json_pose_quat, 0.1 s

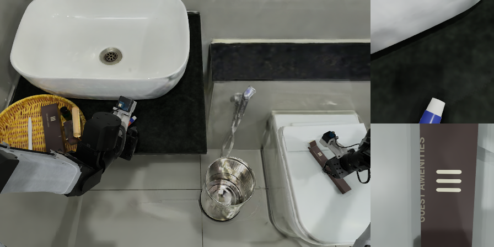R 370 -525 -275, 20 16 -97, 47 -88 -5, 42. L 367 142 18, 77 -20 -61, -35 -93 -14, 35. Camera 0 -2 701, 49 -1 -87, 0 -100 1
{"right": {"position": [0.370, -0.525, -0.275], "rotation": [0.053, -0.963, -0.235, -0.119], "gripper": 0.042}, "left": {"position": [0.367, 0.142, 0.018], "rotation": [0.016, 0.876, -0.192, 0.441], "gripper": 0.035}}

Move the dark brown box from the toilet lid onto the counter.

{"right": {"position": [0.370, -0.531, -0.282], "rotation": [0.040, -0.965, -0.233, -0.116], "gripper": 0.041}, "left": {"position": [0.378, 0.137, 0.019], "rotation": [0.024, 0.871, -0.187, 0.454]}}
